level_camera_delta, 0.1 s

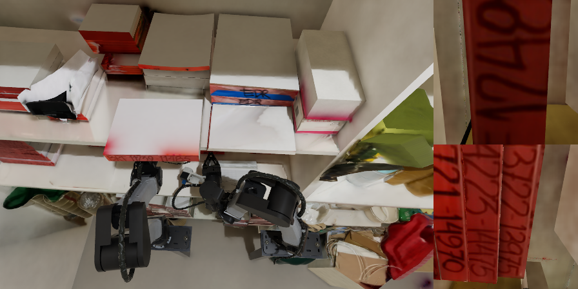R -11 778 376, -6 8 99, -7 -99 8, 31. L -157 660 471, 29 0 96, 1 100 0, 33. Camera 887, 1 87 48, 100 -1 0

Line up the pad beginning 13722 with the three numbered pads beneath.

R537482478496501504514 L503498475502498502467
